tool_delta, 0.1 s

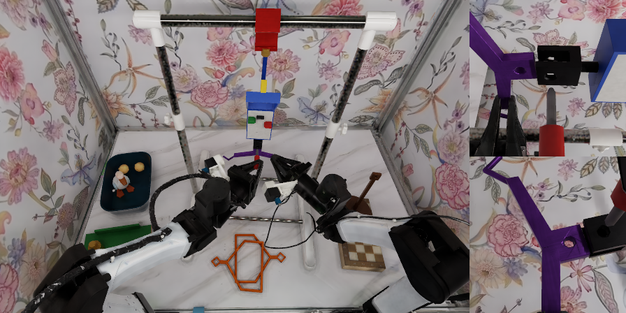R 115 634 508, -67 -13 73, 22 -98 2, 10. L 58 585 450, 59 2 80, 1 -100 2, 13. Camera 887, 0 77 64, 100 0 0

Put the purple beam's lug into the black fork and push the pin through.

R503520504497501500490 L500500500500500500487
